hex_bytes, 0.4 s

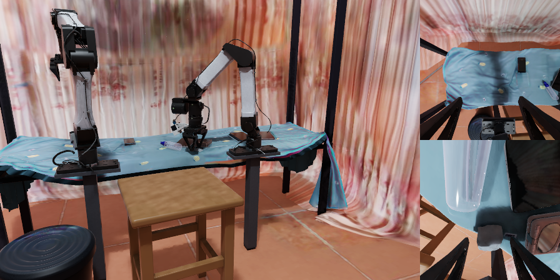R -65 349 1262, -1 100 0, 42 0 91, 71. L -562 51 1233, -17 87 45, 94 2 33, 95. Camera 367, 0 25 97, 100 0 0

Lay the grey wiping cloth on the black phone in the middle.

7FB7FD7FD807803804438800800800800800800000
